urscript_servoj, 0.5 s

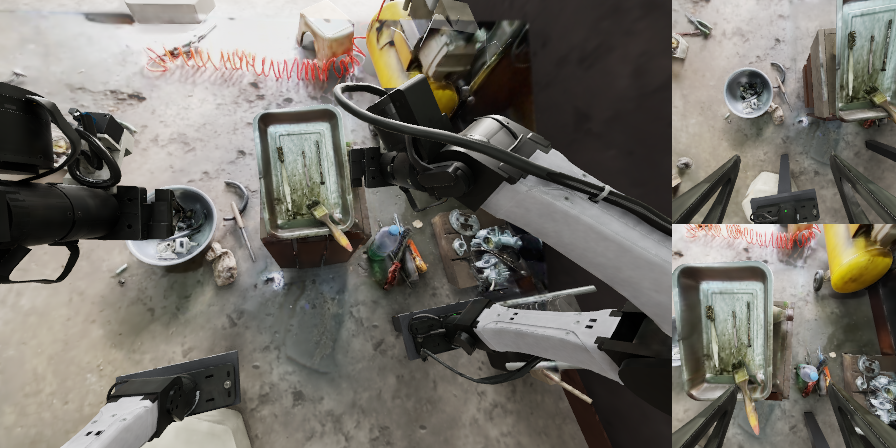R joints 32 85 74 -49 19 27, 342 -143 198, 58 -2 -82, -2 -100 1, 91. L joints -8 75 78 -69 1 2, 288 247 229, 40 -7 -91, -18 -98 0, 91. Camera 98 27 598, 32 -16 -94, -19 -98 10
servoj([0.5517, 1.4846, 1.2937, -0.8508, 0.3335, 0.4760]) # right
rq_move(2) # right
servoj([-0.1469, 1.3100, 1.3551, -1.2042, 0.0187, 0.0340]) # left
rq_move(1) # left

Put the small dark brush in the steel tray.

halt
